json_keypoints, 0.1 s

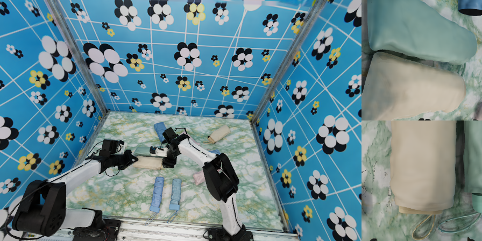R 329 28 72, 3 39 -92, 100 -3 2, 70. L 314 195 86, 45 -53 -72, 26 -69 68, 0. Camera -75 -69 874, 67 3 -74, 7 -100 2
{"right": {"points": [325.3, -18.0, 182.8, 283.7, 29.8, 71.3, 374.2, 27.0, 73.1]}, "left": {"points": [260.6, 259.5, 171.9, 316.9, 188.6, 92.5, 311.7, 202.4, 79.0]}}

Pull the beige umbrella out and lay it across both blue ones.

{"right": {"points": [326.1, -17.4, 179.9, 281.0, 32.4, 70.5, 372.5, 30.4, 70.1]}, "left": {"points": [260.5, 259.5, 171.8, 316.8, 188.6, 92.4, 311.6, 202.4, 78.9]}}
